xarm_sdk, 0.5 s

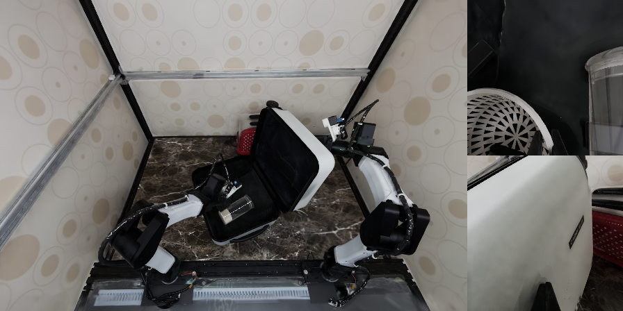R 398 -237 317, 50 83 -25, 71 -56 -43, 0. L 299 84 62, 48 -43 -77, -80 -56 -19, 7. Camera -131 69 870, 64 -1 -76, -1 -100 0
right.set_servo_cartesian([398.0, -236.9, 317.1, -120.3, -59.8, -4.1])
right.set_gripper_position(0)
left.set_servo_cartesian([299.1, 84.2, 62.3, -166.0, -37.7, -63.6])
left.set_gripper_position(63)

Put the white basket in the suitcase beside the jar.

left.set_servo_cartesian([302.4, 85.0, 59.2, -165.4, -37.5, -63.0])
left.set_gripper_position(0)
